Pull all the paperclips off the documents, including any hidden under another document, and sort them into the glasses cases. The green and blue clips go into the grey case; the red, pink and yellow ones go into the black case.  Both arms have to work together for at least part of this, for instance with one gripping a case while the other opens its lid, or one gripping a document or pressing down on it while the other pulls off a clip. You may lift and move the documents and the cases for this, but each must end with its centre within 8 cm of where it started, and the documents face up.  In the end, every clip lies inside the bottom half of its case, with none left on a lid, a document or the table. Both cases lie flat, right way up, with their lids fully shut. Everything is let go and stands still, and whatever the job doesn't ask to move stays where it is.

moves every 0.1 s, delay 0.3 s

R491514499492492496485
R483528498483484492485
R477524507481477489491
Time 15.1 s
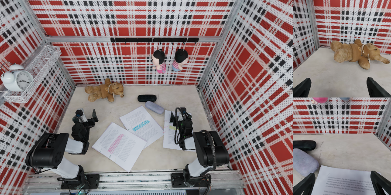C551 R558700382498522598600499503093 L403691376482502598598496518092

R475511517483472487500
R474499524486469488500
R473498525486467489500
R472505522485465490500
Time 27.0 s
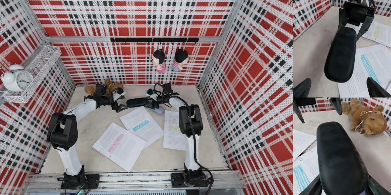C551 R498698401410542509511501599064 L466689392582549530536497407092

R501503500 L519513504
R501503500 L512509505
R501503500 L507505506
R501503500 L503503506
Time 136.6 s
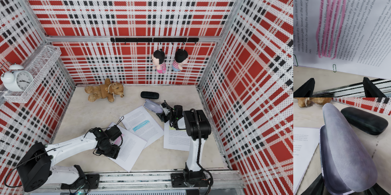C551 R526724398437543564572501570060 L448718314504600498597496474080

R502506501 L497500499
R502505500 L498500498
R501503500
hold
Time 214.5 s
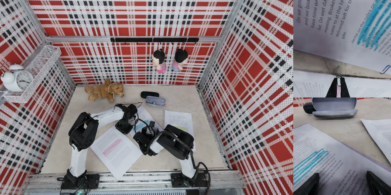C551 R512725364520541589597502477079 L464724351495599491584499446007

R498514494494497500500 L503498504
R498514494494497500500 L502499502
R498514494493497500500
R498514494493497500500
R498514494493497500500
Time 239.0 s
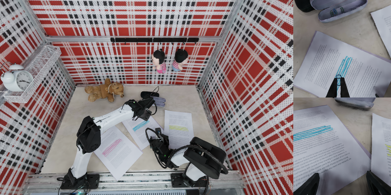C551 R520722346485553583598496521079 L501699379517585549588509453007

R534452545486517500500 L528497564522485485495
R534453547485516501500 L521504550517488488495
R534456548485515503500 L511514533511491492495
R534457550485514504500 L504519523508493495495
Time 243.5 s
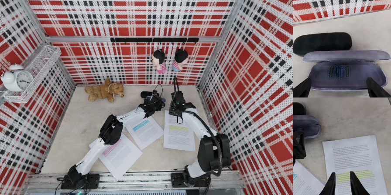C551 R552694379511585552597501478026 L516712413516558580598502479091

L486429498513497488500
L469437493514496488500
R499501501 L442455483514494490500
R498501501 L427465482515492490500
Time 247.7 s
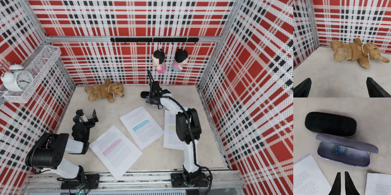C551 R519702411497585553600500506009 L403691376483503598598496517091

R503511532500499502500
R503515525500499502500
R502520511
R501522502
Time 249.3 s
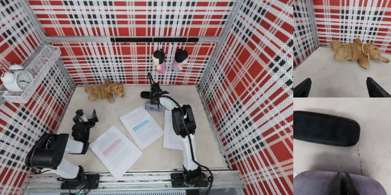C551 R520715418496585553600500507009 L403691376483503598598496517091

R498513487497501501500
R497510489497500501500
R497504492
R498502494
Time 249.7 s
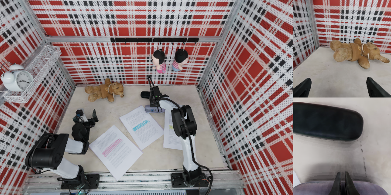C551 R520719415496584555600500507009 L403691376483503598598496517091

R498501493
R498501493
R498501493
R498501493
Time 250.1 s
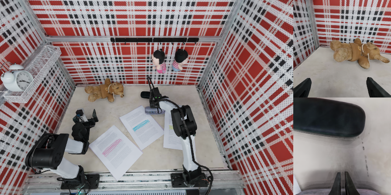C551 R520721414496584555600500507009 L403691376483503598598496517091

R498501493
R498501493
R498501494
R499500496
R499500498
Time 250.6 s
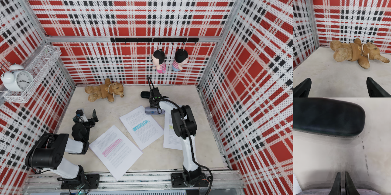C551 R520721414496584554600501506009 L403691376483503598598496517091

hold
hold
hold
hold
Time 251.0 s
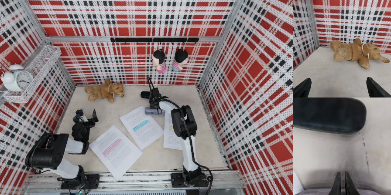C551 R519721413496585553600501506009 L403691376483503598598496517091

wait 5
R499492506503500501500
R497484510506500501500
R495475514508500502500
R494465518511500503500
R493460521513500504500
R493457522514501504500
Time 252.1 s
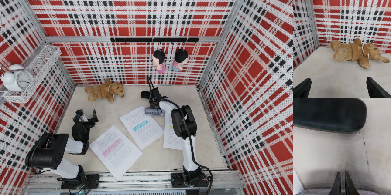C551 R519721412496585552600501506009 L403691376483503598598496517091

R495463520512501504500
R495470518511501503500
R497476516509501503500
R498479515509501503500
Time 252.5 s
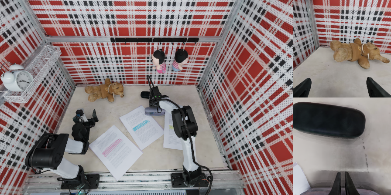C551 R518716414494583556600502507009 L403691376483503598598496517091

R498479515509501503500
R498479515509501503500
R498480513508501502500
R499484511506501502500
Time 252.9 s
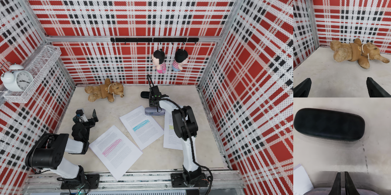C551 R518715415494582557600503507009 L403691376483503598598496517091

R500490507504501501500
R502497503
R502502500
R503503499
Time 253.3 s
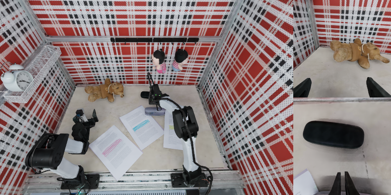C551 R516710418492578562600505507009 L403691376483503598598496517091

R502503499
R502503498
R501503498
R501503498
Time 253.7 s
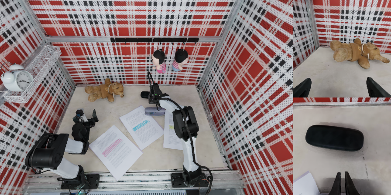C551 R516709418492577563600505507009 L403691376483503598598496517091

R501503498
R501503498
R501503498
R500503498
R501500496497500499500
R502497494496500498500
R502484494499501499500
R500472495502501501500
R499468486504501502500
R498470476504501502500
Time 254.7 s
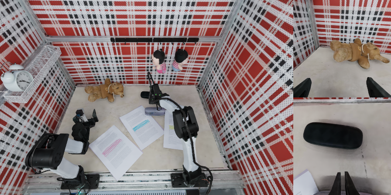C551 R517709417493579561600504506009 L403691376483503598598496517091

R497484463
R496498457
R496509460499499500500
R497512464
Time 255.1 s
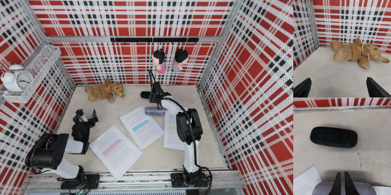C551 R518700413493576564600505505009 L403691376483503598598496517091

R498509475500499500500
R498506482
R497502493
R497501498
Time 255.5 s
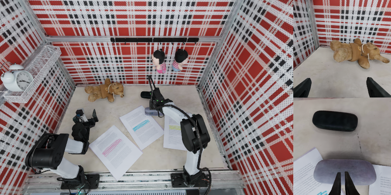C551 R518702398493578562600505506009 L403691376483503598598496517091

R497501500
R497501500
R497502500
R497502499
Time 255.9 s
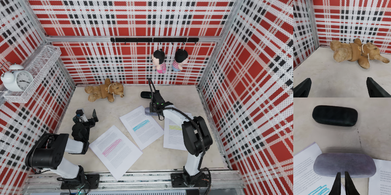C551 R518702395492578562600505506009 L403691376483503598598496517091

R498502499
R499502499
hold
hold
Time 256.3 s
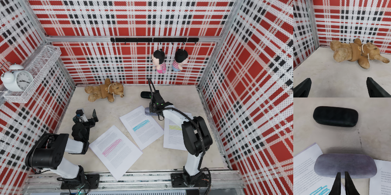C551 R517703395492578563600505506009 L403691376483503598598496517091

hold
hold
hold
R499501504501500500500
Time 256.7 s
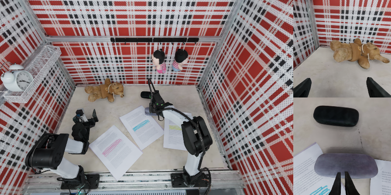C551 R517703395492577563600505507009 L403691376483503598598496517091

R498503509503500501500
R499513509
R502524508
R503533504
R503536502498500499500
R501535500
R501532498
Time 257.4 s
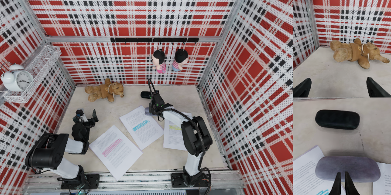C551 R517704396491575566600507507009 L403691376483503598598496517091

R501531496497500499500
R502531495497500498500
R502528496496500498500
R503529494495500498500
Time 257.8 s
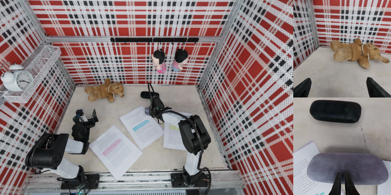C551 R517711395491575565600506507009 L403691376483503598598496517091

R503527494494500497500
R502525494494500497500
R502523495494500498500
R502522495495500498500
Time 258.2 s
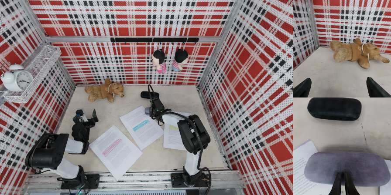C551 R517714395491574566600507507009 L403691376483503598598496517091

R502522495495500498500
R502522495495500498500
R502519495495500498500
R502512496496500498500
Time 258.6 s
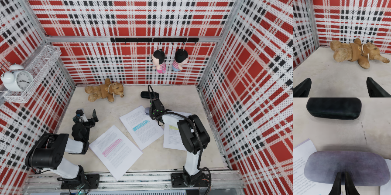C551 R517715395491574566600506506009 L403691376483503598598496517091

R501505498
R501502498
hold
hold
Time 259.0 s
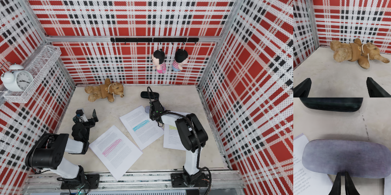C551 R518719394492577564600505506009 L403691376483503598598496517091

hold
R499498501
R499497502
R499497502
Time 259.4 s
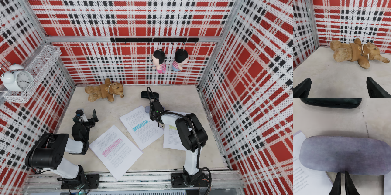C551 R518720393493578562600504506009 L403691376483503598598496517091

R499497502
R499497502
R499497502
R496485509505500502500
R494473516509501503500
R492464520512501505500
R491457521514501505500
R493464516512501504500
R495469512510501504500
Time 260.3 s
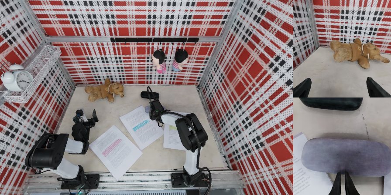C551 R518719394493577563600505506009 L403691376483503598598496517091

R497474509508501503500
R498477507507500503500
R498477507507500503500
R498477507507500503500
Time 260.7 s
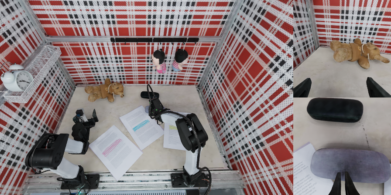C551 R516715397492573567600506506009 L403691376483503598598496517091

R498480506506500503500
R499487504504500502500
R500496502
hold
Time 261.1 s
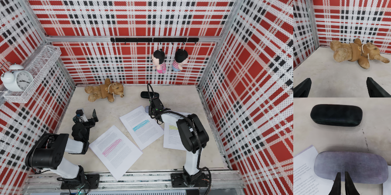C551 R516711398490571570600508506009 L403691376483503598598496517091

R501502500
R501502500
R500502500
R500502499
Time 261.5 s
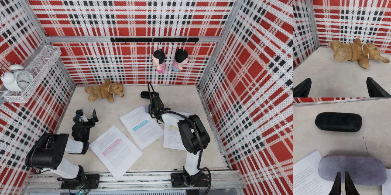C551 R515708399489569572599509506009 L403691376483503598598496517091

R500502499
R500502500
R500502499
R500502499
R500502499
R503490504507499501540
R505479508514498503540
R521473499520498503540
R536470490523498502540
R550468484526499500536
R552466484529499499517
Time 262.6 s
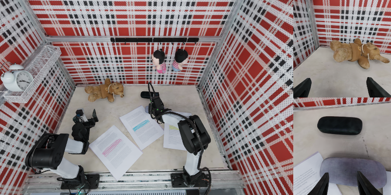C551 R516706400487564576599510508052 L403691376483503598598496517091

R550467482531499497500
R549469480532499496500
R549480478528500494500
R550489476523502493500
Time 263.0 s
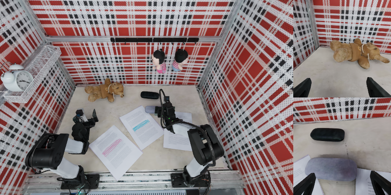C551 R533701393489547588599509507092 L403691376483503598598496517091

R539497479516502493500
R528502483510501494500
R512501491507499496500
R504502495504498497500
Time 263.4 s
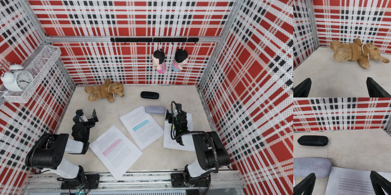C551 R552700385496529596600503503092 L403691376483503598598496517091

R499502496502498498500
R499504496
R500507495
R500508495
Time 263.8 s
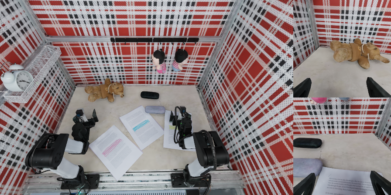C551 R557699383499522598600500501092 L403691376483503598598496517091

R500508496
R500505498
R500502499
hold
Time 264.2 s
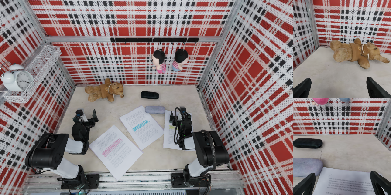C551 R557700382498521598600499502092 L403691376483503598598496517091

hold
hold
hold
hold
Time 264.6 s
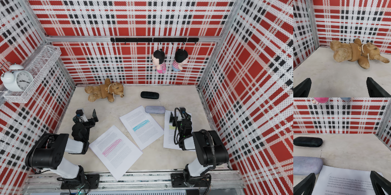C551 R557700382497521598600499503092 L403691376483503598598496517091

hold
hold
hold
hold
